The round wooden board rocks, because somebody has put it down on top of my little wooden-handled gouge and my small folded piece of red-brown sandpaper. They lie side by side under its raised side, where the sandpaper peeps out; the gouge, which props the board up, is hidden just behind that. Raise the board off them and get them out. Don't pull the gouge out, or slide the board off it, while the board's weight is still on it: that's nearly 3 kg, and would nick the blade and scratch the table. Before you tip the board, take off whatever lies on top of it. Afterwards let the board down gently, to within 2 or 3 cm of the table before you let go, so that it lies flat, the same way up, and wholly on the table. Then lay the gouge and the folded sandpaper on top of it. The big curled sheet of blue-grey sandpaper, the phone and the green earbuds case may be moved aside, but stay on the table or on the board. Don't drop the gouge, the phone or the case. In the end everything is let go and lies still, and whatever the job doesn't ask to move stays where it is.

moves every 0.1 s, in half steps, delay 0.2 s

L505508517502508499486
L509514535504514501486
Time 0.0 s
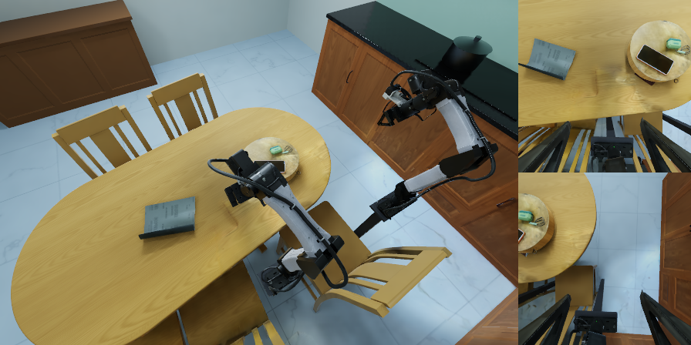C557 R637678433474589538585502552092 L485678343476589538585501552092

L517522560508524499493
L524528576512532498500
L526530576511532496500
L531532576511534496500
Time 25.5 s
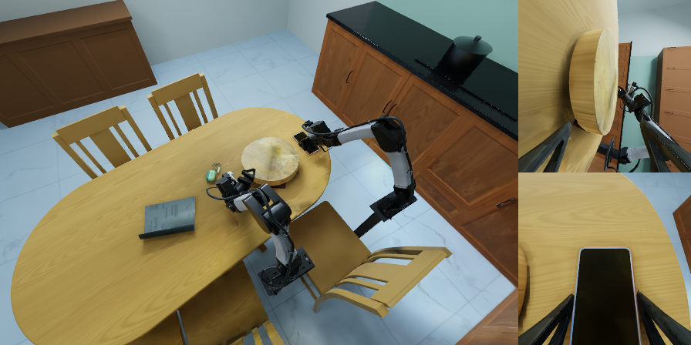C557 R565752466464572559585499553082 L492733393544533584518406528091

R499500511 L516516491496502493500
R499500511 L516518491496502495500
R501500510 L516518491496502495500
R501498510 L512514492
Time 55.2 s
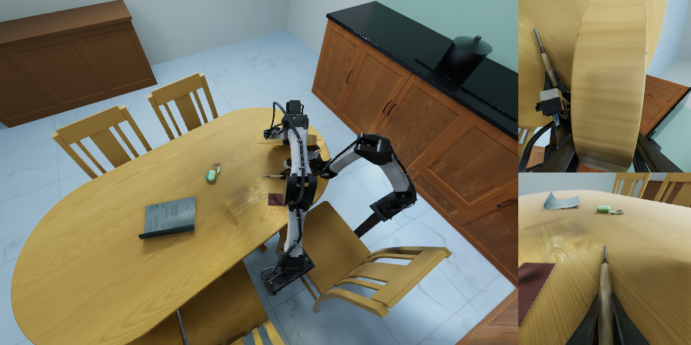C557 R528752406408540501502501600016 L533698423504587548501452588052

R548440487502488506490 L489466525516492505500
R543430476502482508490 L490474516521492506500
R546418466502476508490 L494482508525494507500
R560408458502472508490 L494492494525494507506
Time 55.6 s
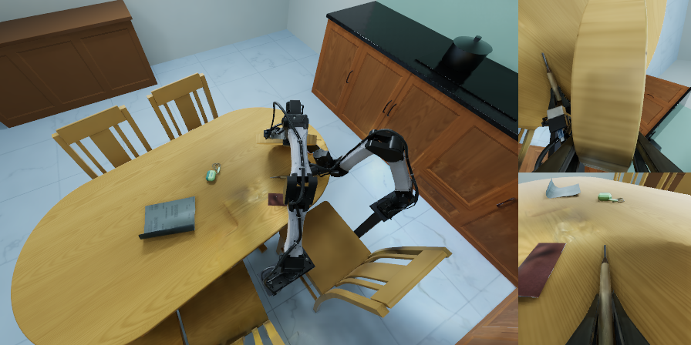C557 R540751405412548499500502600016 L533698424504587549501451587051

R535412470504478513490 L494490494519494507506
R527400466505474515490 L487498485523498505500
R530394457504470511490 L478508478527504504500
R535386453506466513490 L471516469527508504500
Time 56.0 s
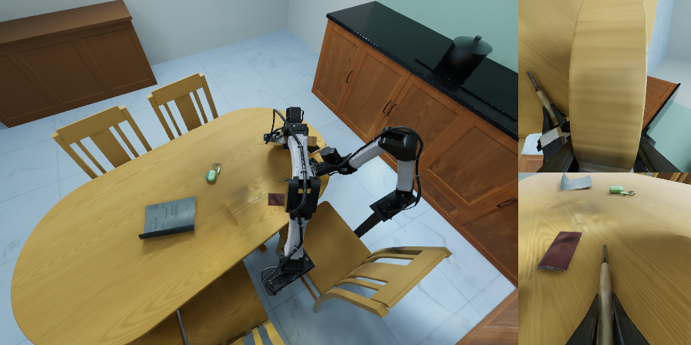C557 R550748400416553491492504600016 L533700422504582557501443582049

R521382460508468518490 L460524467528516504500
R516394464506470519490 L449530466530522501500
R505412471504478518490 L454522475524520503506
R495420483505484522490 L451524478521522502500
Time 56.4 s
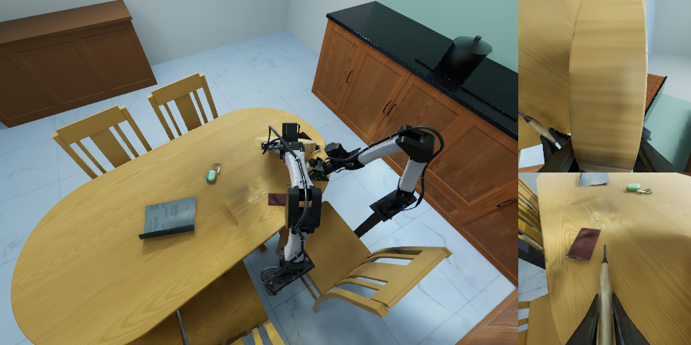C557 R557740394421558481480505598016 L531706416508573568505431572049

R487426492505488523490 L445528480525524500500
R486430494503490522490 L453522484521520500500
R486430496502492520490 L451526486520522498500
R486430496502494520490 L446528488523522499500
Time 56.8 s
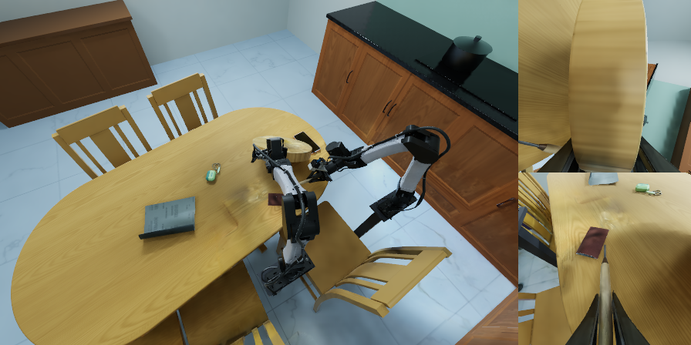C557 R559738392422558477475505597016 L523712411520563575512422562049

R485430499503494522490 L451524491520518498500
R485438499502494520490 L452528494522520495500
R489460499502496512490 L448534496523522495500
R492478501500498506490 L453530498520518496500
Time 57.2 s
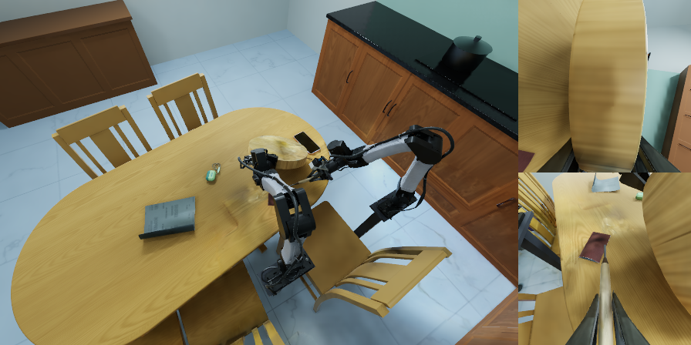C557 R558734391420555476473503596016 L515719408531554579516416551049

R494488502 L460534498521516493500
R497494503 L462534500521512493500
R499496503 L466534500518510492500
R499496503 L477528501517506493500
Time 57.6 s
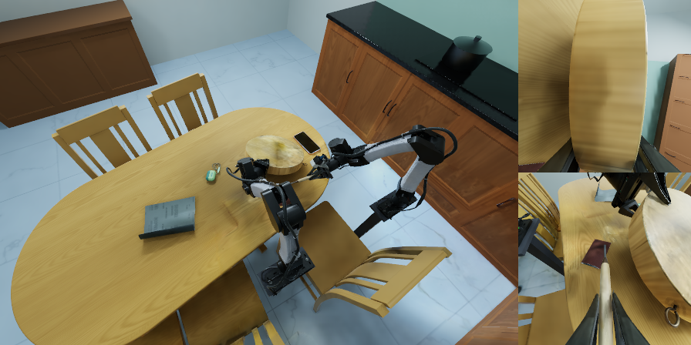C557 R557730391418552474471502596016 L508727406541542581516410539049

L483524499515502493500
L485520500513500494500
L488514502508498493500
L489510504506498494500
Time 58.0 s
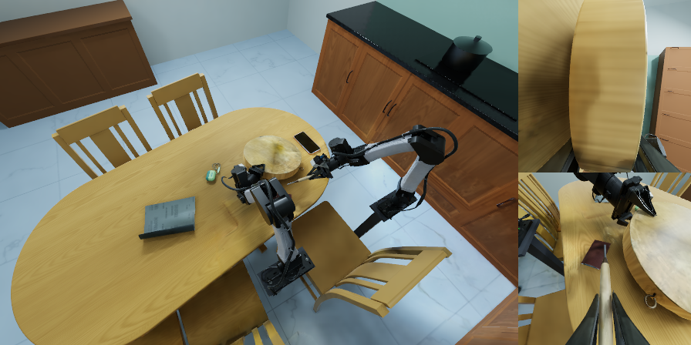C557 R557730391418551474471502596016 L504734405546532583515405529050

L490506503504496494500
L490506503504496494500
L492506502504496494500
L493508504504496494500
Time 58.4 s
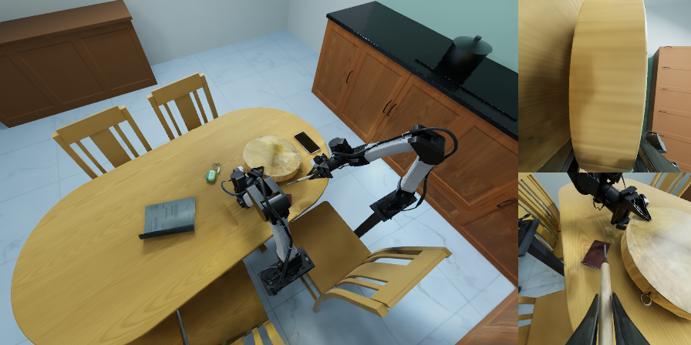C557 R557730391418551474471502596016 L504737404547527584512404524050

L493504504503496495500
L491498505501496496500
L492494507
L494494506
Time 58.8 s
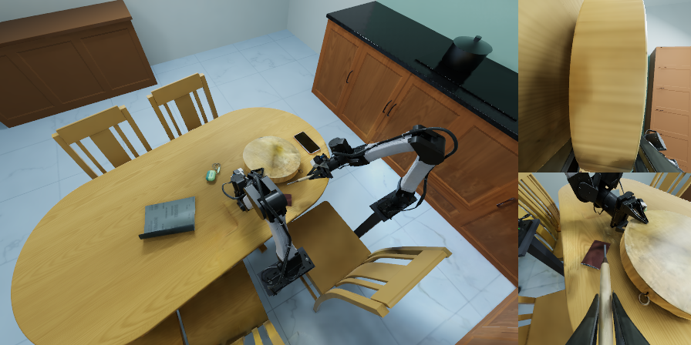C557 R557730391418551474471502596016 L503739404548524584511403522050

L494494506
L494494506
L494494506
L494494506
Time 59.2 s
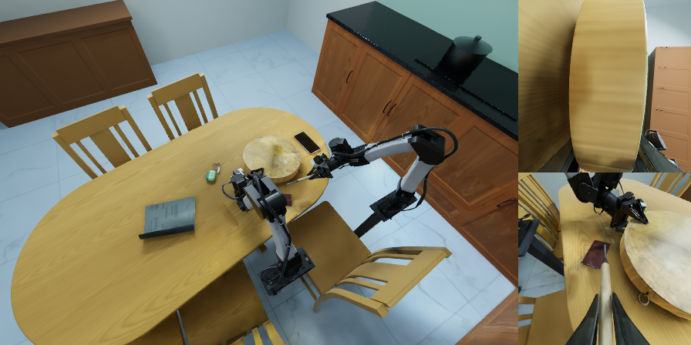C557 R557730391418551474471502596016 L503739404548524584510403522050

L494494506
L494494506
L499506509497498503514
L503516510491498505512
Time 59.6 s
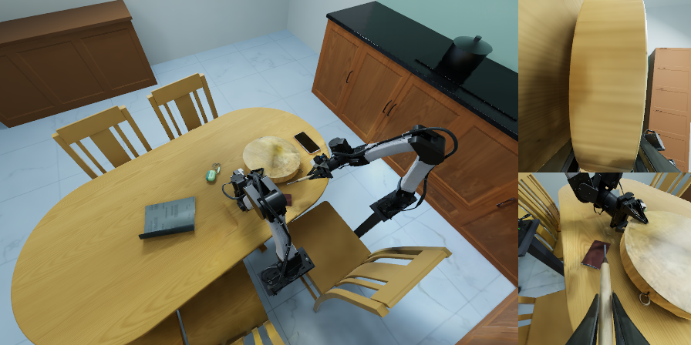C557 R557730391418551474471502596016 L503739404548524584509403522050

L505514509492502509506
L510492512502508512500
L510498512500508515500
L509504510499506515500
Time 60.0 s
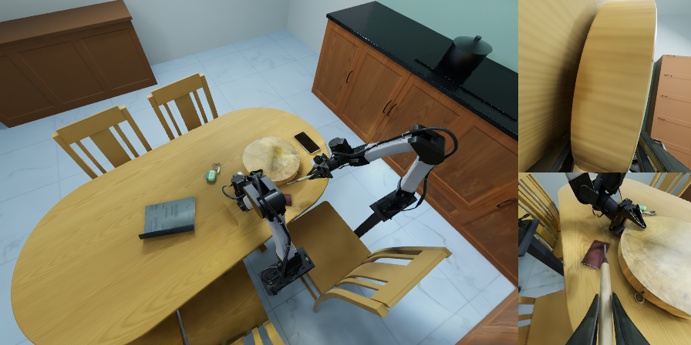C557 R557730391418551474471502596016 L502745404545531584508405531062

L509508510497506516500
L509514510496504514500
L509520510494504514500
L509522508494502513500
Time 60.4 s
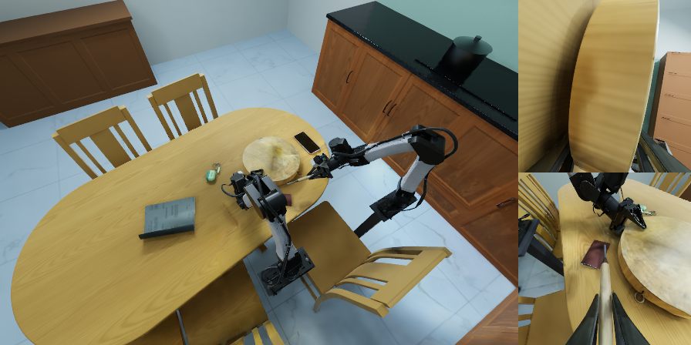C557 R557730391418551474471502596016 L503745404546534582511406532062

L509520508494502513500
L507520508495500510500
L507520508495500510500
L507520508495500510500
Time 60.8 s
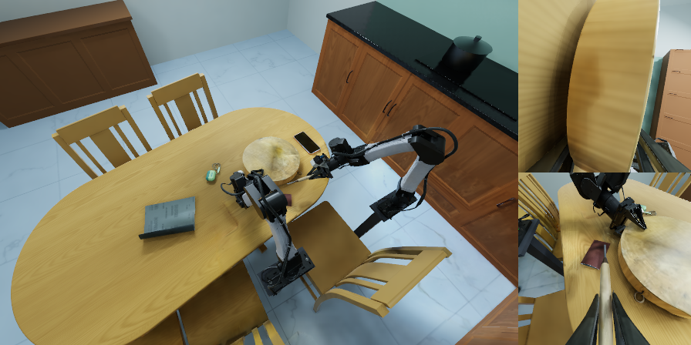C557 R557730391418551474471502596016 L503745404547535581513407533062

L507520508495500510500
L507520508494498508500
L507520508494498508500
L507520508494498508500
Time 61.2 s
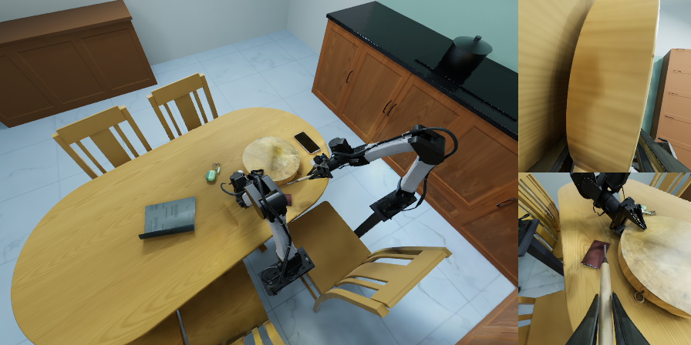C557 R557730391418551474471502596016 L503745404547535581513407533062

L503516501494498508500
L498510494495498510500
R491500518501508502490 L493506485493498511500
R484500535501514504490 L486502475492498509500
R475504559499522503490 L481498466494500508500
R469514575496530501490 L476498459498500507500
R471528572495530497490 L473498456500500506500
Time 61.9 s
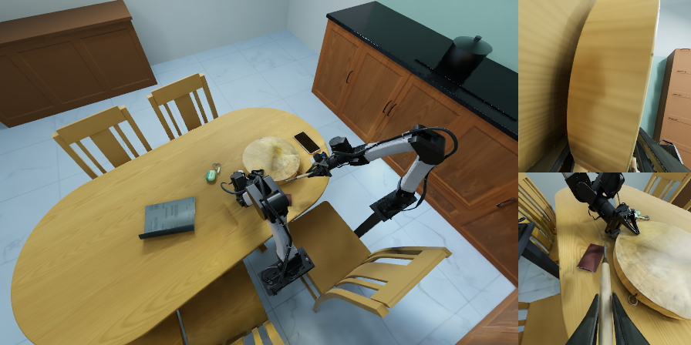C557 R555727394415548479475499597016 L503745403546539580516408536062

R473538574492532496490 L472498452500500506500
R471538579492532496490 L470496447500500506500
R471534579492532496490 L471494448500500506500
R471534581493534498490 L465474450502502508500
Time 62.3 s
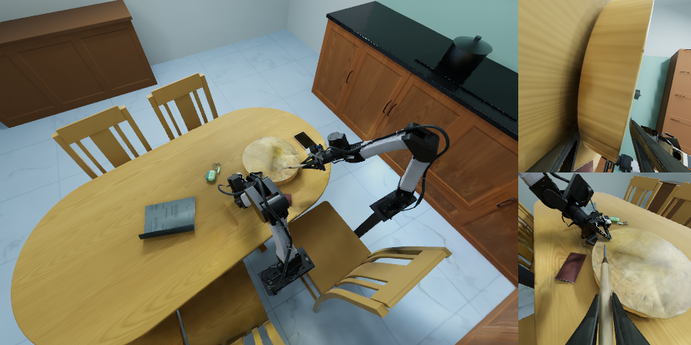C557 R549725406410543492490497599016 L501745399545541579516409539062

R467534582494534500490 L461454451504502507500
R471538579493534498490 L469442462509506510500
R469544579492534496490 L470428472514510512500
R465548581493534498490 L467420477515510514500
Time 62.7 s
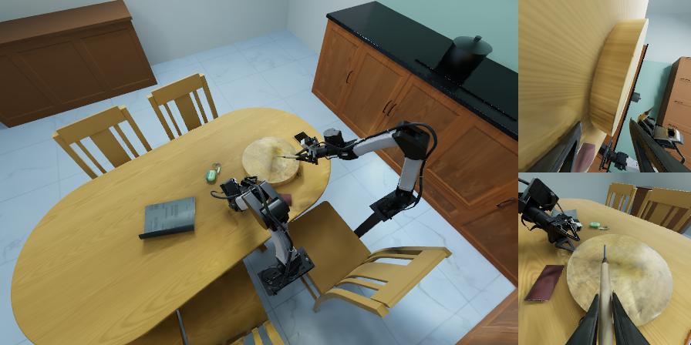C557 R543725418408539506505498600016 L495743391543545578512411545062

R466548578493532498490 L468420479517510513500
R466562565492526496490 L468422479517510513500
R468568552494520496490 L471430480514510512500
R469570539494516494490 L476438483515510514500
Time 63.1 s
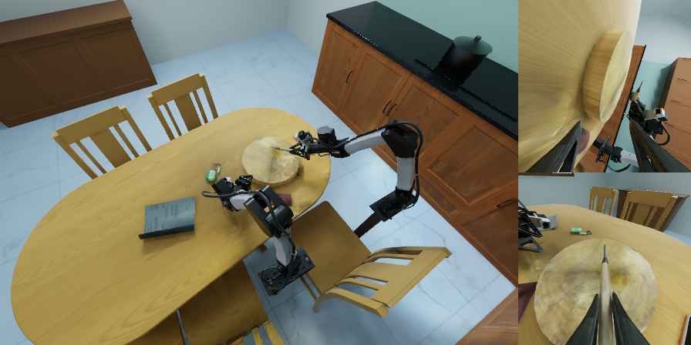C557 R536726430409537519520499598016 L489733387543545578511411545062

R476568531496514493490 L479444488517510513500
R480558523496510493490 L486452490516510512500
R483556514496506493490 L488460489514510510500
R485556507496504493490 L491464490514508510500
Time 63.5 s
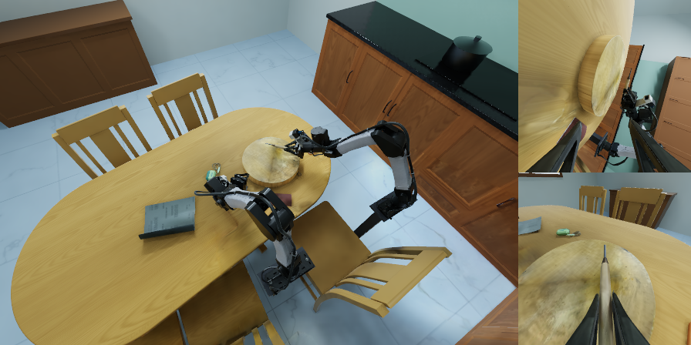C557 R531731437410536526528500596016 L485726384544545578513411544062

R486560502496502493490 L489464493514508510500
R487560500496502493490 L493466492511506509500
R487558500496502493490 L491466492511506509500
R488556502496502493490 L493468492511506509500
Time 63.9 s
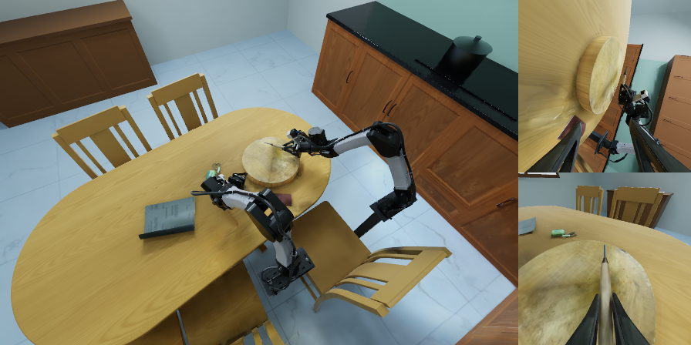C557 R529733439411536527530500596016 L484723383544545578514411543062

R490554501496502493490 L493470492511506509500
R493552498498502492490 L496474495511506509500
R496548495498500492490 L497476497513506506500
R498546494498500492490 L499480496511506507500
